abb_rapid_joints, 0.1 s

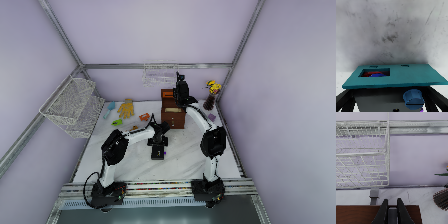R joints 21 112 107 -16 21 7, 568 -154 326, 94 -3 -34, -3 -100 1, 12. L joints -48 120 89 -56 -3 -44, 277 8 37, 6 -2 -100, -7 -100 1, 95. Camera -109 -49 904, 63 -2 -78, -3 -100 0
T_ROB_R: MoveAbsJ [20.6,111.7,107.3,-16.3,21.2,7.1], vmax, fine, tool0;
T_ROB_R: g_MoveTo 12.1;
T_ROB_L: MoveAbsJ [-47.6,119.9,88.5,-55.7,-2.5,-43.8], vmax, fine, tool0;
T_ROB_L: g_MoveTo 94.8;

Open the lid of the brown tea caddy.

T_ROB_R: MoveAbsJ [20.6,111.8,109.1,-19.7,20.8,8.2], vmax, fine, tool0;
T_ROB_R: g_MoveTo 8.8;
T_ROB_L: g_MoveTo 95.4;
